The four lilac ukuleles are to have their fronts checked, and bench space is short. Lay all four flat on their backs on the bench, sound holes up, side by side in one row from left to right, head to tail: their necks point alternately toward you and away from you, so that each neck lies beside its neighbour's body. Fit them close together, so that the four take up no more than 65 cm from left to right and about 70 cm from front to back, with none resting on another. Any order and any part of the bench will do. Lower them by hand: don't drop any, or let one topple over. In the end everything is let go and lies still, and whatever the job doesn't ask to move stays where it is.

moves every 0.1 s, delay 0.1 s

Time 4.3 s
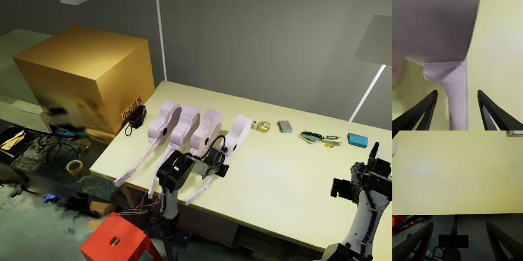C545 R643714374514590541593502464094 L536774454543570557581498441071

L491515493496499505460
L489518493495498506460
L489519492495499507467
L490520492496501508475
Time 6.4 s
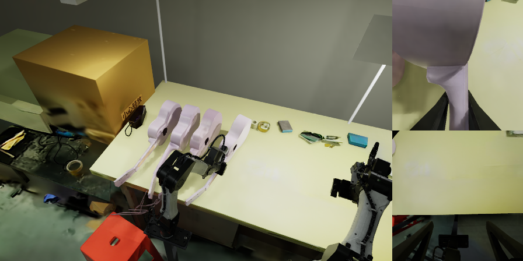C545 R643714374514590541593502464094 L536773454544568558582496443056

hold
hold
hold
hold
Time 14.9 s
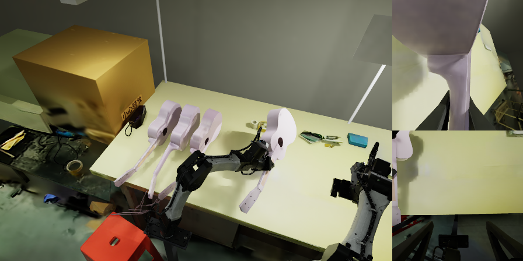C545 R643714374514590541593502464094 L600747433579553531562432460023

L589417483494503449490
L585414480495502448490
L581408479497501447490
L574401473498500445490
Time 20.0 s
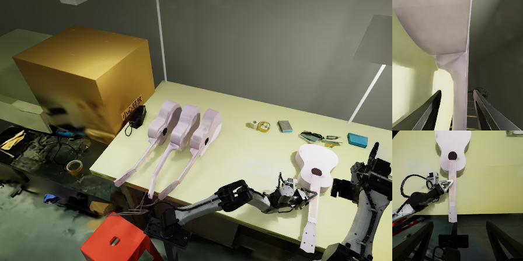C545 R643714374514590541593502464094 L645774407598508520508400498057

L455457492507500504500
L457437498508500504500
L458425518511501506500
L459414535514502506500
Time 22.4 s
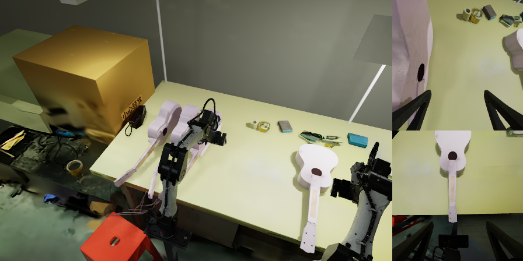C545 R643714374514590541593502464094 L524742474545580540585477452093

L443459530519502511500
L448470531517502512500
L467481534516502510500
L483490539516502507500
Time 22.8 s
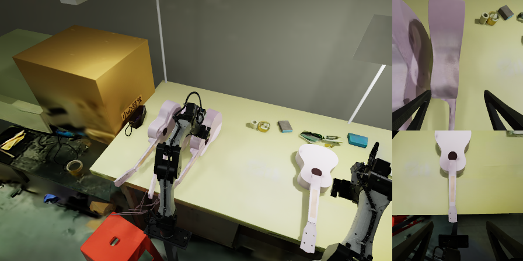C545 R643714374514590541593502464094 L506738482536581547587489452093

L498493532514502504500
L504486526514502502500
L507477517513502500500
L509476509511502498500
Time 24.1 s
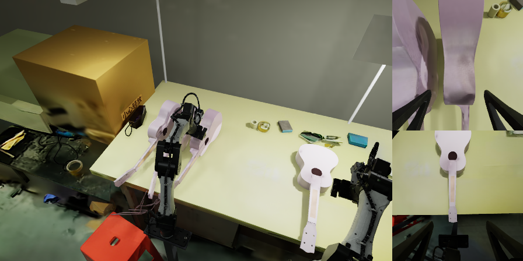C545 R643714374514590541593502464094 L502744487532582547586496449093

L504479506508500498500
L504480505507500498500
L504481505507500498500
L504481504507500498500
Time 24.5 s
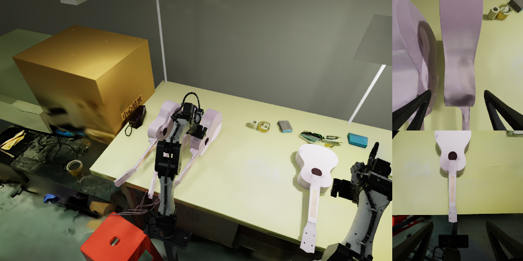C545 R643714374514590541593502464094 L502743487532581548586496449093

L504481504507500498500
L504481504507500498500
L504481503506500499500
L504482503506500499500
L504482503506500499500
L504482503506500498500
L504482503506500498500
L504482503506500498500
L504482503506500498500
L504482503506500498500
L504482502506500499500
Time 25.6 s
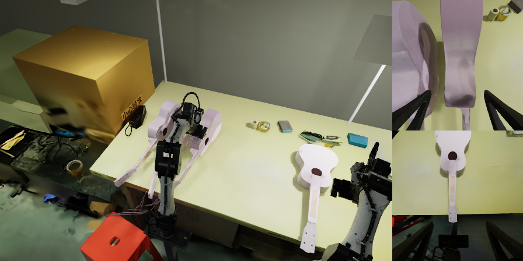C545 R643714374514590541593502464094 L503742488532581550586497449093

L503485502505500499500
L502491502
L500497502
hold
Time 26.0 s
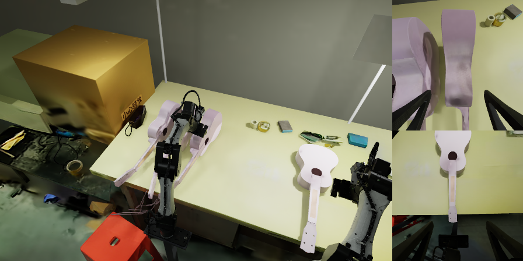C545 R643714374514590541593502464094 L503739488533578552586498449093

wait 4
L504505508
L509511514501499499500
L515520522
L518533529500498499500
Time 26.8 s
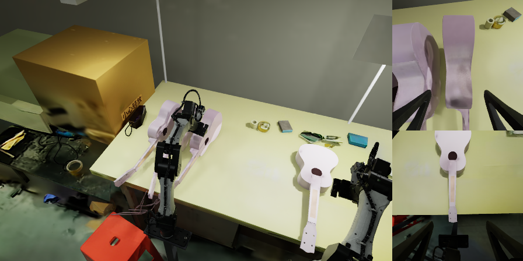C545 R643714374514590541593502464094 L505737490534576555586499449093

L518546532498498499500
L516552531497498500500
L513546527497498500500
L512538524
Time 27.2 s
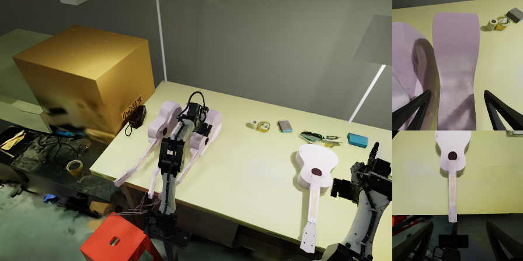C545 R643714374514590541593502464094 L511748498534576555586499449093

L509529519
L506525514
L503523509
L502522506497499500500
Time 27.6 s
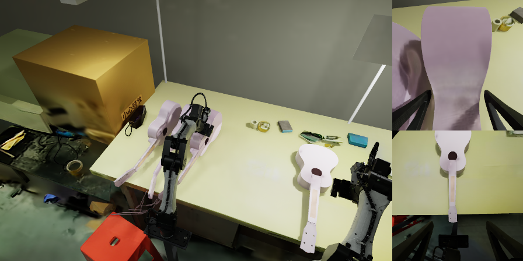C545 R643714374514590541593502464094 L513751502534575557586499449093

L498520501496500501460
L494520497495501502460
L495521497495500502460
L495521497495500502460
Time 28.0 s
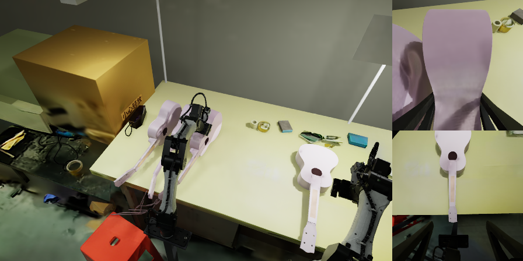C545 R643714374514590541593502464094 L513750502534575557586499449067

L496521497495501502460
L495521497495500502460
L496521497495501502490
L497521497495501502490
L496521497495501502490
L496521497495501502490
L496521497495501502490
L497521497495501502490
L497521497495501502490
L498520496495501502490
L498520496495501502490
L500500500500500500490
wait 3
L498501501500500500527
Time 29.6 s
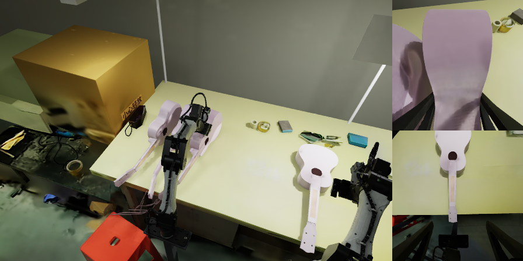C545 R643714374514590541593502464094 L513750502534575557586499449067

L499501500500500500527
L500501500500500500523
hold
hold
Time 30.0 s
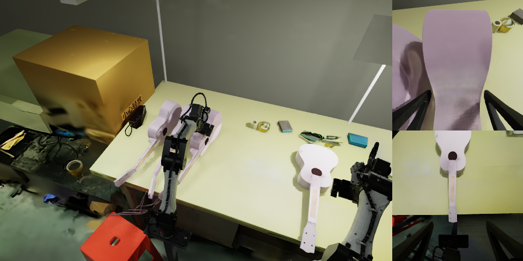C545 R643714374514590541593502464094 L513750502534575557586499449093

hold
L496507494497500501500
L493514488494501501500
L494523489492501501500
L496532490491502501500
L498529494492502501500
L499529497493502501500
L499529497493502501500
L499528497493502501500
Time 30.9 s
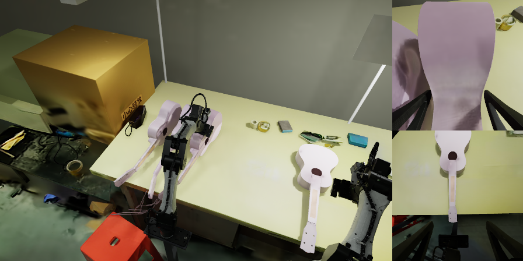C545 R643714374514590541593502464094 L513752502534575556586499449093

L498518498495501501460
L497509498498500501460
L497509498498500501460
L497510498497500501460
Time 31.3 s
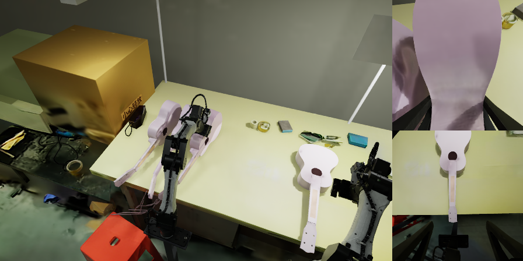C545 R643714374514590541593502464094 L513753502534576556586499449067

L497510498497500501460
L497510498498500501460
L497510498
L497510498
L498510498
L497510498
L497510498
L498510498
L497510498
L497510498
L498510498
R495499504502496498494 L500485502501500499490
R490499507504491496494 L502461507505500497490
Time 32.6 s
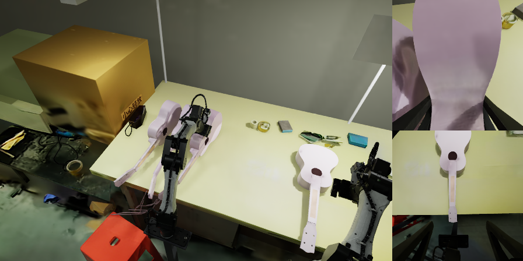C545 R643714374514590541593502464093 L513753502534576556586499449067

R482499512506485494500 L507437507507501495490
R476499516509481492500 L512418509510503493490
R470497520511476490500 L528421493506510491490
R467497523513473490500 L543436473499517490490
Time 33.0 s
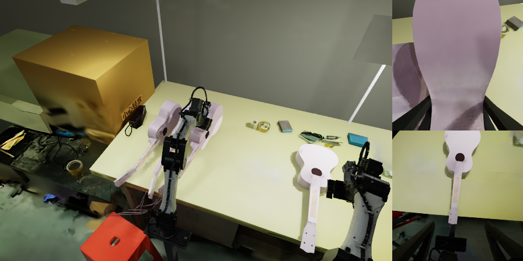C545 R637716376512588545597499477089 L513737504535572560586500449067

R466497525514472489500 L555467450489523490490
R465498526514471489500 L565491434483528490490
R464498526515471489500 L564508424479530490490
R464497525516471489500 L558508420478530490490
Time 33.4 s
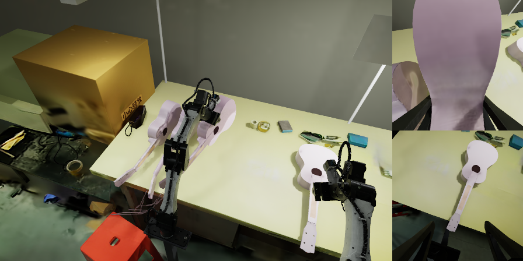C545 R624718383504583556599490508089 L530726490553573544573488432067

R463497525516471489500 L553504422479529489490
R462496524516471489500 L550498423480528489490
R460497525517471489500 L554501426479528489490
R459498524517471489500 L557505428477527490490
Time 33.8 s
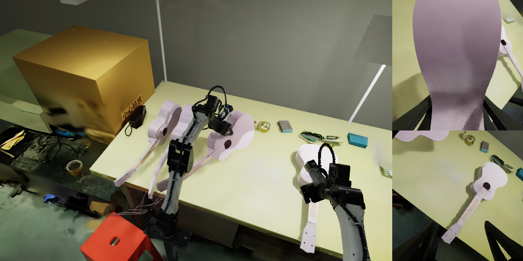C545 R612721388494576564591478534089 L545730470564575515554470421067

R457498523517472489500 L556507429475526491490
R456497523518472489500 L554511430474526492490
R454499523518472490500 L547518427472524493490
R454501522518472490500 L542520424471522494490
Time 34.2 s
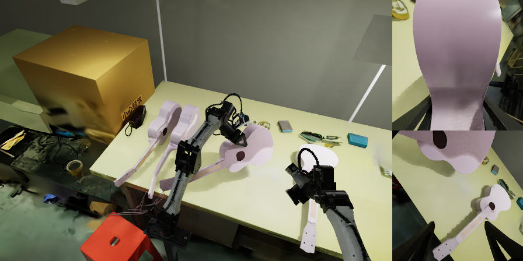C545 R598725393482571568575465556089 L563734452567573486533454418067

R452505522517472490500 L534516432475518493490
R450509522515472490500 L529515441479515492490
R447512521515472490500 L519515457484510492490
R446514519515472491500 L514507471489506491490
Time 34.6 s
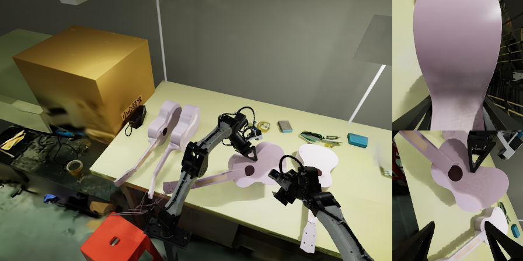C545 R583730397470566568553452570089 L572743435564568464521440423067

R445513516517472491500 L510495481493503490490
R443511514518472492500 L509483485495502489490
R441511511518471492500 L506481487496501491490
R440512509519472493500 L504484486496501493490
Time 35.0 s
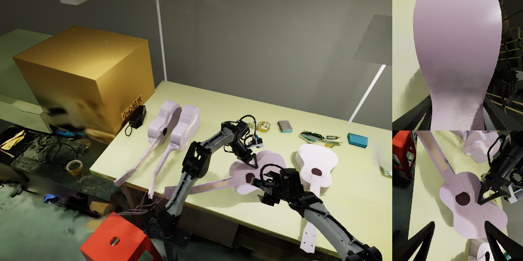C545 R567738399457563565526440576089 L573750434564568463520439423067

R439513506519472493500 L501492488496501497490
R439515502519472494500 L498500492497501500490
R443514500519474495500 L497505495498501502490
R447513497518476496500 L495511498498500504490
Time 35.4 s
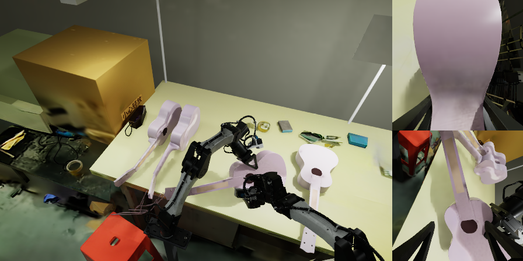C545 R551745399447560559502431572089 L573751434563569464522440423067

R455510496516480497500 L496509496497501502490
R460507496515482498500 L496508496497501502490
R474502498511488500500 L497508495497501502490
R484499500508492501500 L497508495497501502490
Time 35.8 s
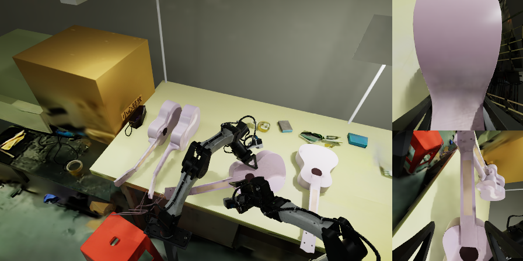C545 R537751396438556555484423561089 L572751435563569465522441422067

R495493502505497501500 L497508495497501502490
R501490503504500501500 L496508495497501502490
R501492503 L496508495497501502490
R501492502 L497508495497501502490
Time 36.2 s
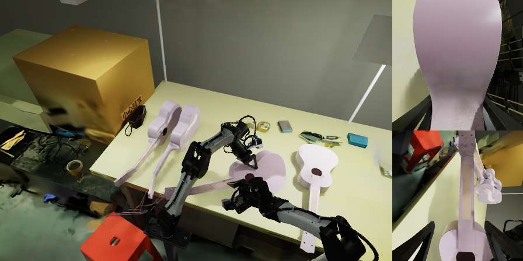C545 R537750397437555555483421559089 L572751435563569465522441422067

R500492502 L497508495497501502490
R500492502 L496508495497501502490
R500492502 L496508495497501502490
R500492502 L496508496497501502490
R500492502 L497508495497501502490
R500492502 L497508495497501502490
R500493501 L497508495496501502490
R499493501 L496508495497501502490
R499494501 L496508495497501502490
R499495501 L497508495497501502490
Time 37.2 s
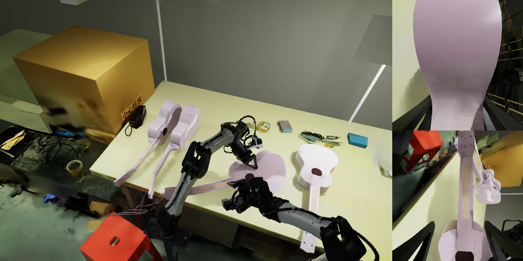C545 R537749397437554556483421558089 L572751435563569465522441422067

R500495502 L497508495496501502490
R500495502 L496508495496500502490
R500495501 L497508495497501502490
R499495501 L497508495496501502490
R499495501 L497508495496501502490
R499496501 L496508495496500502490
R500496502 L497508495496501502490
R500496502 L497508495496501502490
R500496502 L497508495496501502490
R493497512502500503500 L497507495497501502490
R487498523503499506500 L497507496497501502490
R480502537504499507500 L498506496497500502490
R476507547505499508500 L498505497
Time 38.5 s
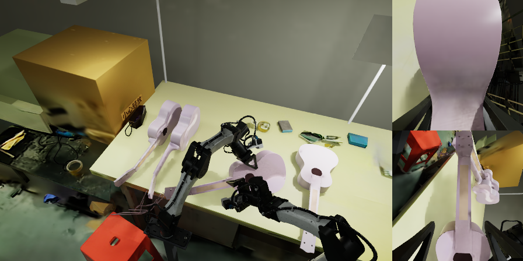C545 R535750401436552557484419557089 L572751435563569465522441422067

R474511548505499507500 L498505497498500501490
R473513546505498507500 L498504499
R476512539504498506500 L498503499
R479512533503498505500 L498503499
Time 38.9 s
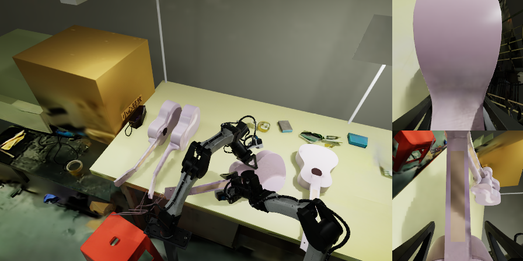C545 R528756415435549558487418555089 L572751435563569465522441422067

R485508523502498504500 L499502499
R488506518502498503500 L499501499499500501490
R492504512501498503500 L500501499
R494504508501498503500 L500500500500500500490
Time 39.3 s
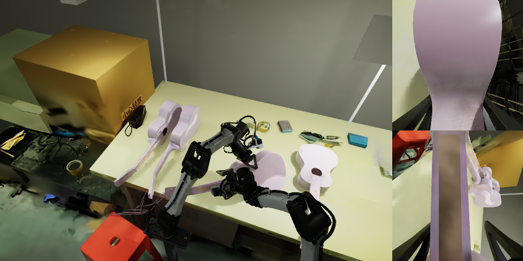C545 R525758419434547559488417554089 L572751435563569465522441422067

R498507501499499500460
R502509494498500498460
R502510494497500498460
R501504498499500499460
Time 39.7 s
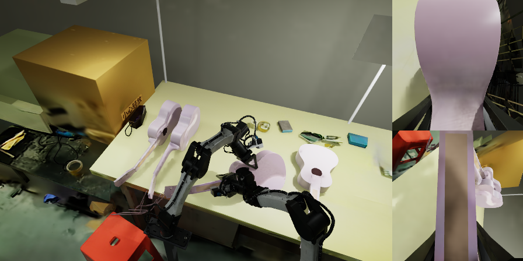C545 R525760418434549557487418556041 L573751435563569465522441422067

R501500501501501500461
R500500501501500500461
R500500501501500500461
R499498501 L500495501500500499527
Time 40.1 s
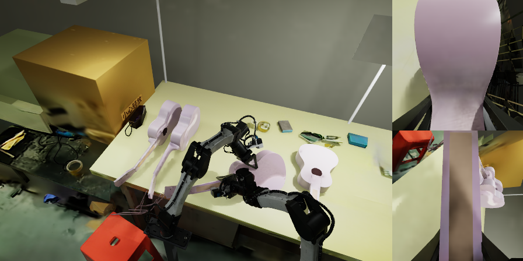C545 R525760418434549557487418556040 L573751435563569465522441422067

R498496501501500502490 L500488501500499498527
R498495502 L493480505499499498523
R498495502 L487473509498499498500
R498494502 L474463514497499498500
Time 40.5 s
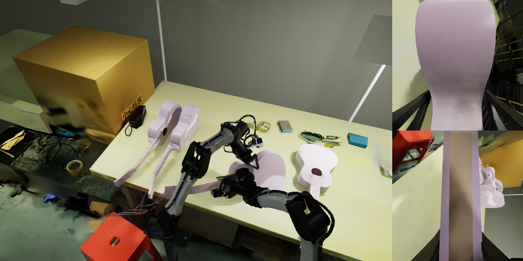C545 R525760418434549557487418556040 L573747437565569468520443420093

R498494502 L462463515494499500500
R500472508505502503490 L446473519493496504500
R501449513509503503490 L437484521493494508500
R515427521510509502490 L431500524496489511500
